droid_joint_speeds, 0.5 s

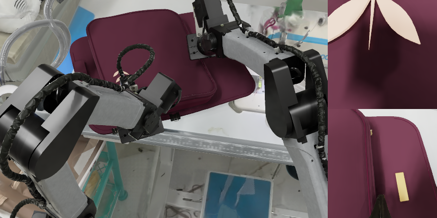R joints 31 143 117 -25 7 8, 548 59 45, 60 21 -77, 35 -93 2, 0. L joints -27 89 36 -18 -25 -51, 286 185 14, 45 24 -86, 47 -88 0, 25. Camera -211 28 821, 57 10 -82, 17 -99 0

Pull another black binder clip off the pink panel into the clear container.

[0.00, 0.20, 0.37, -0.16, 0.01, 0.00, 1.00, -0.30, 0.32, 0.37, -0.41, -0.09, -0.72, 0.80]
